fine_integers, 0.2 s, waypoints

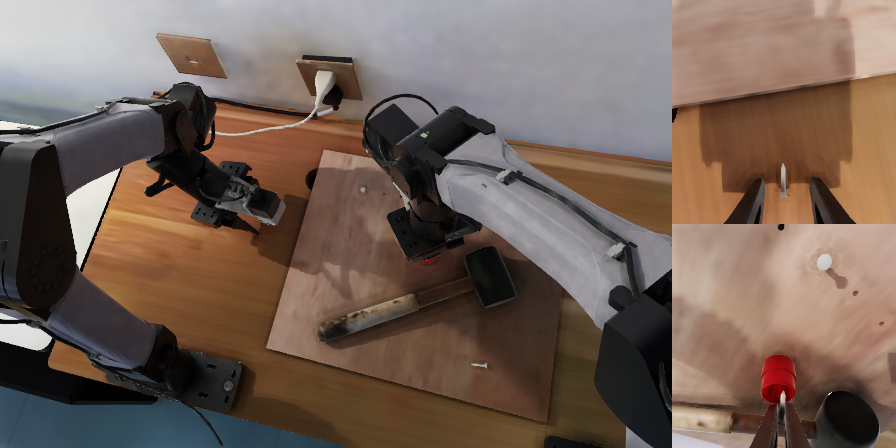R 245 -26 59, -8 -7 -99, 57 -82 1, 7. L 251 250 15, -11 -48 -87, -98 20 2, 35. Camera 50 -1 709, 29 17 -94, 22 -97 -11
24506,-2582,5909,29554,9146,-1560,655,25107,25019,1480,17104,-20815,4346,3458

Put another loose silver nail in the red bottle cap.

24611,-2319,5550,29540,9182,-1665,1884,25277,25243,874,17068,-20739,4241,3394
